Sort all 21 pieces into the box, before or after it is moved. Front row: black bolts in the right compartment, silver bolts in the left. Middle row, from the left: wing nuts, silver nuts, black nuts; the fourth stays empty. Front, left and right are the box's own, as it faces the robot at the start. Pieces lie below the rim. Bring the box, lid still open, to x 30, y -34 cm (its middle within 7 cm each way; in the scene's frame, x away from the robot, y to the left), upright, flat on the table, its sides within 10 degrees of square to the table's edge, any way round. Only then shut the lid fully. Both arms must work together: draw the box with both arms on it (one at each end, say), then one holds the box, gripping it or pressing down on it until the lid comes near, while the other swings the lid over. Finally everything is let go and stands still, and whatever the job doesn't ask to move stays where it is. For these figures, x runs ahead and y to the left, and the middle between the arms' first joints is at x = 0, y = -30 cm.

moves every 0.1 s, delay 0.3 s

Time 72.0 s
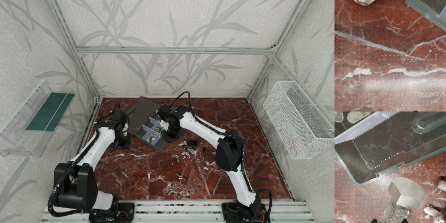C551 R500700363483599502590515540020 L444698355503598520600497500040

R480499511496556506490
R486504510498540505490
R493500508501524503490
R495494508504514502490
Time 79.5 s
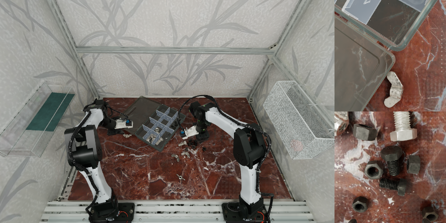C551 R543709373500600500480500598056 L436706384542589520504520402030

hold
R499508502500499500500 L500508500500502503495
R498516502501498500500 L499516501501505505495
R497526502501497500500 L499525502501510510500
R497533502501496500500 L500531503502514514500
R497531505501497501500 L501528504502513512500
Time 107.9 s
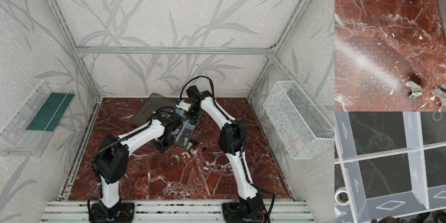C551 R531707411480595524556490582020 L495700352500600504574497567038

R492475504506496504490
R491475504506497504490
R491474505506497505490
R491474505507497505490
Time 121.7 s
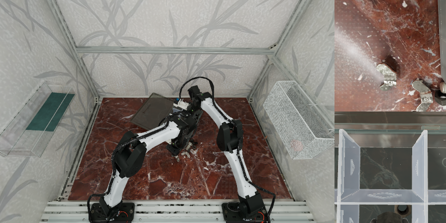C551 R523711417458588522545499589020 L511707351501600500563500578038

R497511494497501498506
R500494492498500499500
R503476490499500499500
R516461477496504498500
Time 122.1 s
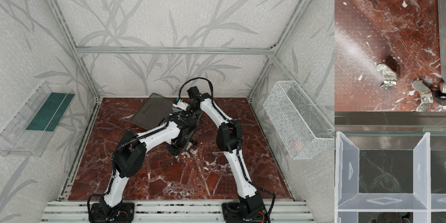C551 R523712417457588523545499589026 L511707351501600500563500578038

R529445466495509497500
R543444451495520497500
R552448442496529496500
R561466434495537495506 L501500501
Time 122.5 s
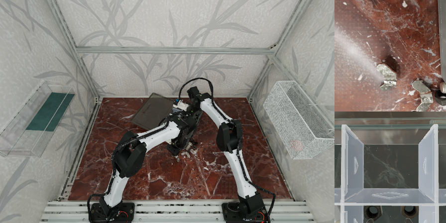C551 R524712413459589519546502589026 L511707351501600500563500578038

R564480435495542494506
R565492434495545493500 L502508501
R564495432495545493500 L503516501
R560495435498543493500 L503526500
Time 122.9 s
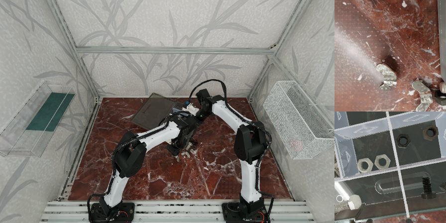C551 R538700391469593518566508575030 L511707351501600500563500578038

R558496437499541493500 L503532499
R544498456501532494500 L503532499
R532501473501523496500 L504530500
R519505489500514496500 L504528501
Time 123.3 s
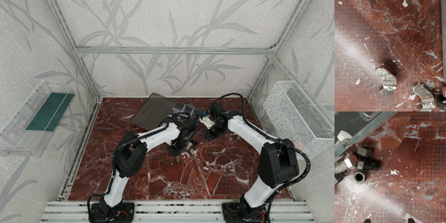C551 R556699366484597520590506542031 L511711351501600500563499578038

R514510493498509496500 L503527501
R510507496499505497500 L502525500
R508506496499504497500 L501523499
R508506496499503497500 L501520498
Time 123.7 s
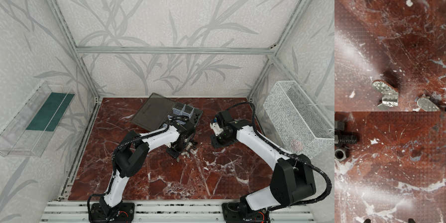C551 R563699358491597522597504523031 L511716351502600501563497578038

R508506496499502497500 L500517497498500503500
R508506495498502497500 L500515497498500503500
R508506495498502497500 L500514497498500503500
R507504496498502497500 L499513497498500503489
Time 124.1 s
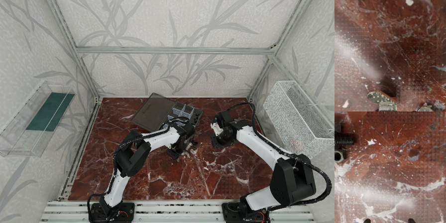C551 R563700358491597523598504521031 L511719351503600502563497578038

R505503497 L499512497498500503489
R503501497 L499510498498500502466
R502501497 L500504499499499501472
R501501497 L501501499500500500483
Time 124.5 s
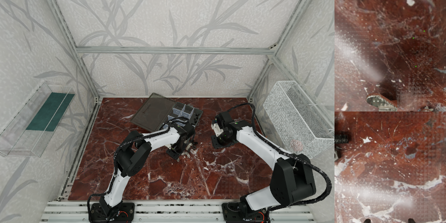C551 R565701358493597522598502519031 L511721351502600501563498578031

R501500498 L500501499500500500483
L500501500500500500483
L500501500
hold
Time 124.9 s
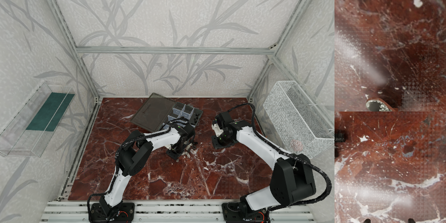C551 R565701357495598521598501519031 L511722351501600500563499578018

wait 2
R496496505501505503492 L500491502499505500490
R492493510501510505492 L501480504499510499490
R484496513495528509495 L500457515499526496490
R476499517490544513500 L499436524498542493490
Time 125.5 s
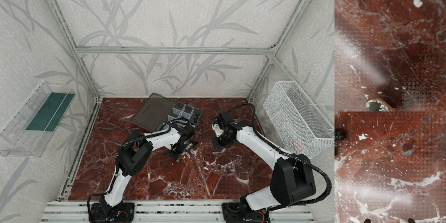C551 R566701357495598521598501518030 L511722351501600500563499578018

R468501522487559515500 L497428535500556490490
R462502521485567516500 L493431537501565489490
R459502520483572515500 L491457533502571491490
R459502520482574514500 L493479530503574491490
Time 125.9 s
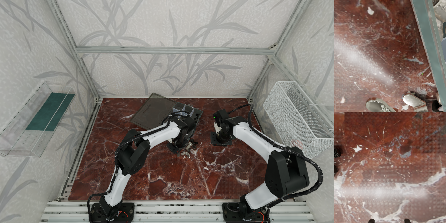C551 R564703360495599515599506490024 L513710358506600502578494562018

R461502519482572511500 L495495527503571491490
R463502516482569509500 L498500526504567490490
R471503509485552506500 L501502519503551491490
R479504503489536504500 L502502510502537493490
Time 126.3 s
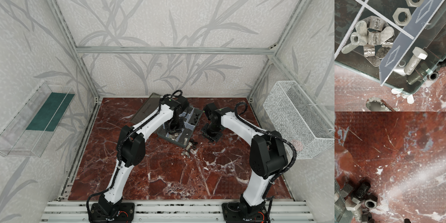C551 R553706369489599505569511429024 L511698374517599500598483506018

R487502498493520502500 L502498500501523495490
R491498497496511502500 L502493496500514496490
R491495498498505502500 L503488497501508495490
R492494499 L504488498501506495490
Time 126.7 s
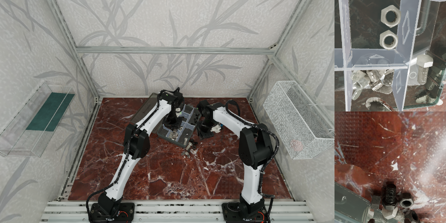C551 R546709373485599498526502404024 L511703382520598493590479463018

R492494499 L505488499501504495490
R493494499 L505488499501503496490
R493496499 L504488500501502496490
R496498499 L503490501502502497490
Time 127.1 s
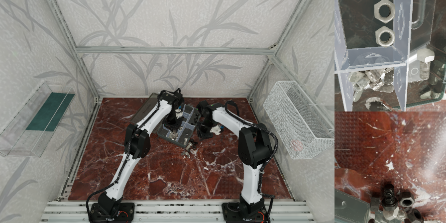C551 R545709373485599497519500402024 L510703381520598491587478457018

R498500499 L501496500
L500497500
L499497499
L499497499
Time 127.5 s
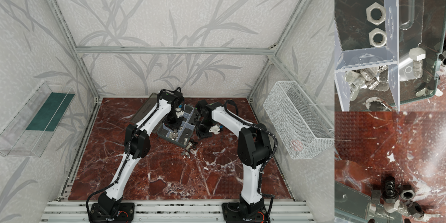C551 R543708373484599497519500402024 L512701381523597491585476454018

L499497499
L499495500
L499495500
L500495501
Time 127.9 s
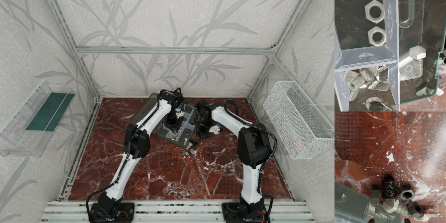C551 R543708373484599496519499402024 L511702381522597490585476454018

L501494502
L501496502
L501497502
L501498502
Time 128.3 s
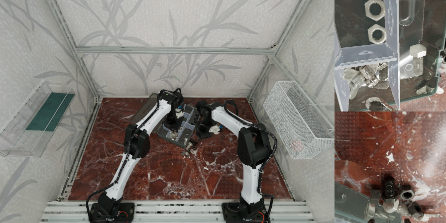C551 R543708373484599496519499402024 L511701380522597490585476454018

L500499502
hold
hold
hold
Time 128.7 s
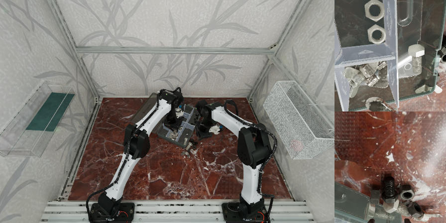C551 R543708373484599496519499402024 L511701380523597490585475454018

R499502503505500501510
R497505505510500503510
R497515504513500503506
R497518502514500503500
R497518505512500502500
R498519508508500501500
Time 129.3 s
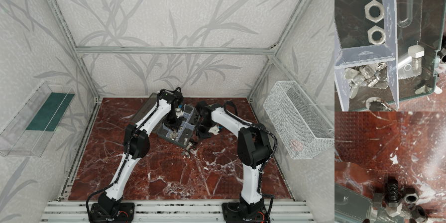C551 R543711373483598498519502402033 L511701381523597491585475454018

R499515508506501500500
R501515505504501499500
R503517501
R504518498
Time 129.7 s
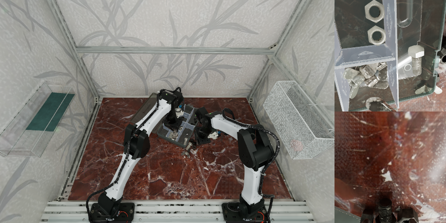C551 R542718372481598504520508402033 L511701381523597491585475454018

R503515497 L500500501
R503511497
R503508497 L502510501499499500490
R504507497 L502521501498500501490
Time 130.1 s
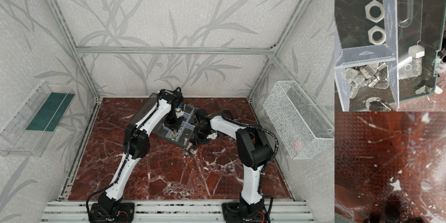C551 R542721373481598506520510403033 L511701381523597491585476454018

R504507496500500498488 L502531500497500502490
R504506495499500498488 L501538499496500503490
R504504495499500498472 L502536499496500503490
R503500497499500499478 L502532499497500502490
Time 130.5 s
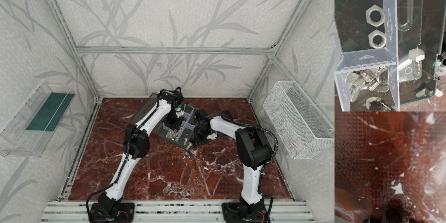C551 R542722373481598507520510403031 L512702382523597492585476453018

R501485499501500500488 L502530498497500502490
R500470501502500500488 L500531495496500502490
R501446500502500500488 L500525495496500502490
R501422500 L500520495497500502490
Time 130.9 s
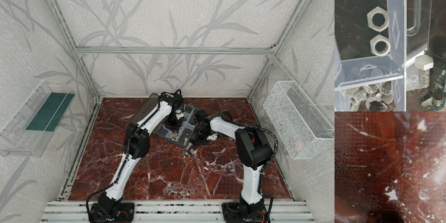C551 R543723373482598506520510402013 L512707382523597492585476453018

R499415513506491502490 L501515496497500502514
R500423521507482501490 L500515494496500502506
R502450543511463499490 L500514494496500502506
R504475561515448496490 L499514494496500502500
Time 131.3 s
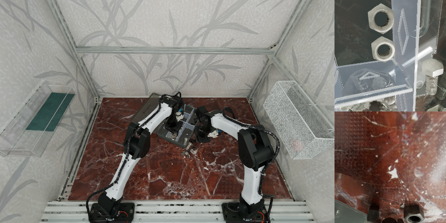C551 R542713374483598506520509403013 L512711382522597491585476454018

R506495573517440494490 L499508493497500502500
R506501575519438493490 L498502493
R503496556517449495490 L497480493501501500500
R500492538514461497490 L496458494504502498500
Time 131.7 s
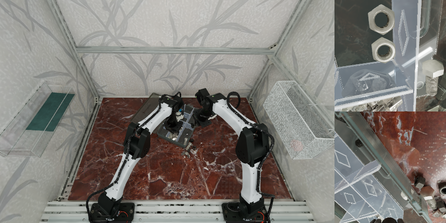C551 R540697390480597514550523416013 L512711382522597491585476454024

R501493515508475499490 L494452490509511498500
R501495507506485501490 L493449486512519498500
R501499502503492501490 L489464477515531501500
R500499502502495502490 L488482471515540505500
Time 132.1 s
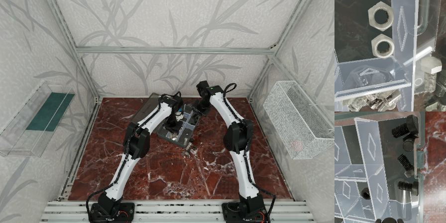C551 R542700410478596519581529450013 L512708382522597491585476453024

R499489506504497503490 L488498465515549509513
R500487507505498503490 L491502468516554510513
R500487507504498503490 L490501470515555510507
R500487507504498504490 L489498472515555509500
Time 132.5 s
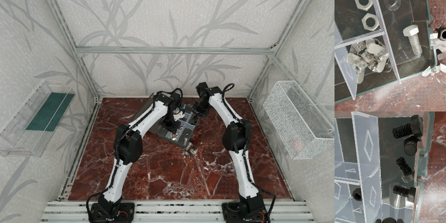C551 R542704409479596516586526456013 L507696374520598497570483431027

R500487507504498504490 L488498473513554509500
R500487507504498503490 L488499472512553510500
R499487506504498503490 L490501475510548510500
R499489505504499502490 L492505478508543509500
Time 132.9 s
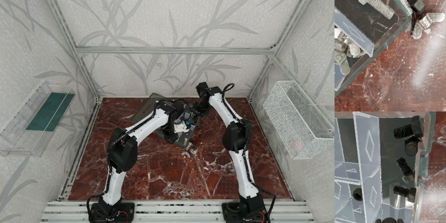C551 R542704409478596516586527457013 L503697362510600500528497404037

R501495502 L494510486504531508500
R501496501 L495515492501520506500
R501497501 L497512497500512504500
R501497499 L498509498500507503500
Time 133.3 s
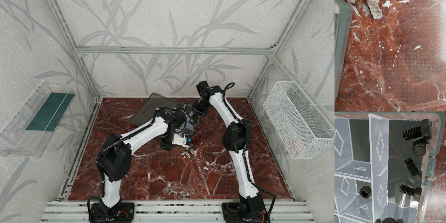C551 R541702410476595518586530459013 L500697353503600504484505401037

R501497499 L499506498500505502500
R501496499 L499506498499504502500
R500493500 L499506497499503502500
R500493500 L499506496499503502500
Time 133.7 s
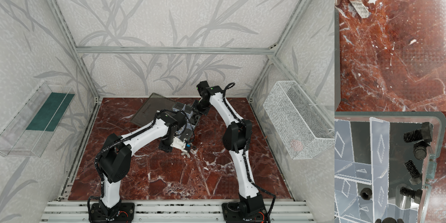C551 R542702411476595519586530459013 L500699352501600505473505404037

R500494500 L499506496499502502500
R500497500 L499505497
L500503499
R500502500 L500502500
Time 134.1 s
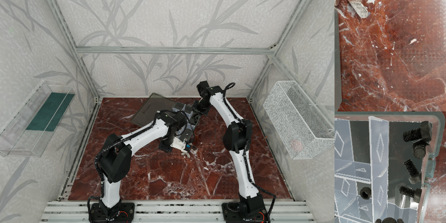C551 R542701410476595519586530459013 L500700352500600505471505404037

R500502500 L500502500
R500502500 L500502500
R500502500 L500502500
R500502500
R500502500
R500502500
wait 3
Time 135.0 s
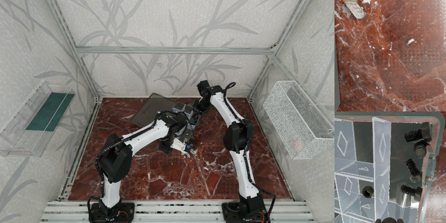C551 R542700411475595520586531460013 L499700351499600505470505405037

hold
R498509496496500499490 L498495500501497499500
R496516492492501498490 L495490501503494497500
R493531491490501497490 L480491501503482497500
R492547490489501496490 L466490501504470496500
R491543488491500497490 L450487502506456494500
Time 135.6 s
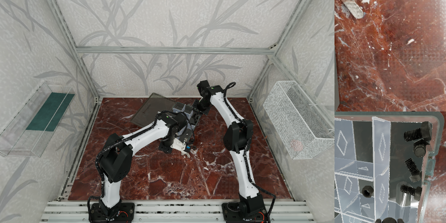C551 R542700410476595520586531460013 L499701351499600505470504405037

R489531489495500498490 L441485505508446492500
R489521493 L438487505508441492500
R491512497 L439489506508440491500
R493509499501500500490 L446491506508445492500
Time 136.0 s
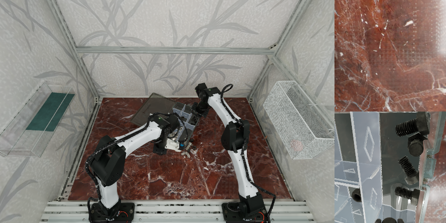C551 R541708408477597513586526456013 L488701350498600505497505400037

R495507500500500500490 L451492505507451493500
R495502500501500500514 L469492505506465494500
R496502498500499500506 L481493504506477495500
R498487499503498500505 L493497503503487497500
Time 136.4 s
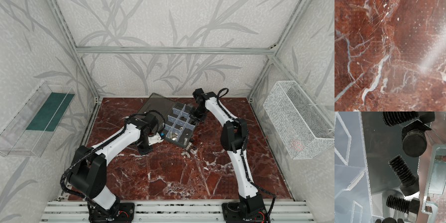C551 R540715406478597509586524455013 L468700350499600509551508414037

R501473499505496501500 L497501502501493499500
R505453493511482499500 L499499503501495499500
R509436486517469497500 L499499503501496499500
R508445468518451492522 L499499503502497499500
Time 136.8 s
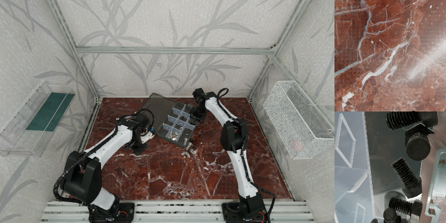C551 R539715407478597510586524456019 L461700350499599510569508428037

R503464455517438488522 L499498503502497499500
R499489446514428484512 L499498503502497499500
R494504442512422482500 L499498502
R489508442512419484500 L499499501
